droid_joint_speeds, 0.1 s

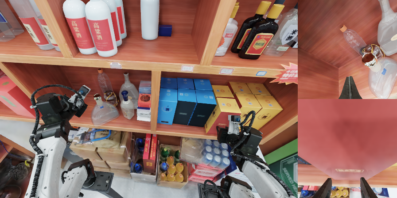R joints -16 51 14 8 -16 -7, 291 -342 115, 88 4 -48, 3 -100 -4, 45. L joints 26 42 40 -15 21 47, 288 382 284, 96 6 -28, -13 -77 -62, 0. Camera -107 12 734, 68 7 -73, 11 -99 0

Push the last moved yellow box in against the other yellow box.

[0.04, 0.32, 0.07, 0.33, 0.04, 0.06, 0.52, 0.00, 0.00, 0.01, -0.01, 0.00, 0.00, 0.99]
